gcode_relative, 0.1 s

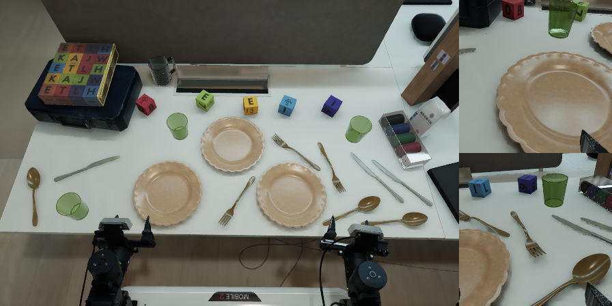R 241 -313 117, 97 -9 -22, -10 -99 -5, 88. L 237 298 90, 95 -2 -32, -1 -100 5, 88. Camera -2 4 958, 47 2 -88, 3 -100 -1

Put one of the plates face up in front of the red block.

T2 G91 G1 X0.1 Y1.0 Z-0.8 A-2.7 B1.3 C0.0 S49.6
